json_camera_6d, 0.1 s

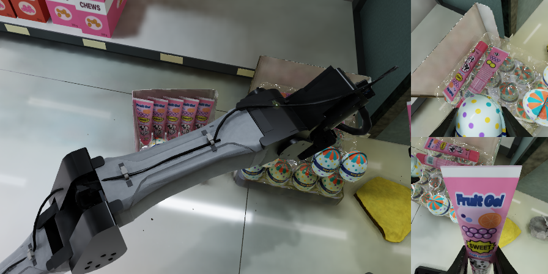R 352 22 570, -21 3 98, 96 -17 21, 29. L 188 -33 649, 38 -15 91, 50 86 -7, 48. Camera 700, 10 -51 -86
{"right": {"position": [0.352, 0.022, 0.570], "rotation": [-0.167, -0.986, -0.008, 0.964, -0.165, 0.208], "gripper": 0.029}, "left": {"position": [0.188, -0.033, 0.649], "rotation": [0.778, -0.485, -0.399, 0.504, 0.861, -0.065], "gripper": 0.048}}

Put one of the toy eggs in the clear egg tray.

{"right": {"position": [0.352, 0.023, 0.570], "rotation": [-0.167, -0.986, -0.007, 0.964, -0.165, 0.208], "gripper": 0.023}, "left": {"position": [0.188, -0.027, 0.676], "rotation": [0.774, -0.499, -0.391, 0.518, 0.853, -0.063], "gripper": 0.042}}
